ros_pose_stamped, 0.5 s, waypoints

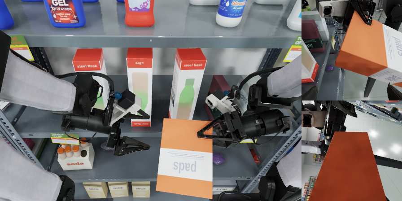R 158 -98 -191, -6 97 -24, 37 -20 -91, 58. L 186 45 -197, -4 -95 -32, -100 5 -4, 91. Camera -127 48 200, 73 -4 -68, -4 -100 2
right_pose: {position: {x: 0.1579, y: -0.0977, z: -0.1915}, orientation: {x: -0.769, y: -0.164, z: -0.094, w: 0.611}}
right_gripper: {position: 0.0580}
left_pose: {position: {x: 0.1855, y: 0.0450, z: -0.1968}, orientation: {x: 0.551, y: -0.596, z: 0.414, w: 0.413}}
left_gripper: {position: 0.0914}

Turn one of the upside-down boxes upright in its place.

right_pose: {position: {x: 0.1580, y: -0.1265, z: -0.2093}, orientation: {x: -0.714, y: 0.207, z: 0.147, w: 0.652}}
right_gripper: {position: 0.0406}
left_pose: {position: {x: 0.1707, y: 0.0214, z: -0.2068}, orientation: {x: 0.471, y: -0.619, z: 0.471, w: 0.415}}
left_gripper: {position: 0.0915}
